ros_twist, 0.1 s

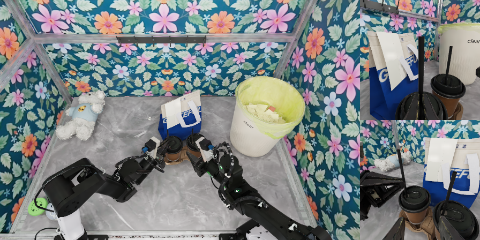R 288 -115 197, 75 64 -17, 65 -76 0, 44. L 334 -11 182, 76 -63 14, -64 -77 0, 6. Camera -113 -57 895, 62 -1 -78, -1 -100 0

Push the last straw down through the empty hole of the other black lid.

right_twist: {linear: {x: 0.000, y: 0.000, z: 0.000}, angular: {x: 0.00, y: 0.00, z: 0.00}}
right_gripper: {position: 0.045}
left_twist: {linear: {x: 0.010, y: 0.019, z: 0.003}, angular: {x: -0.04, y: -0.04, z: 0.00}}
left_gripper: {position: 0.000}
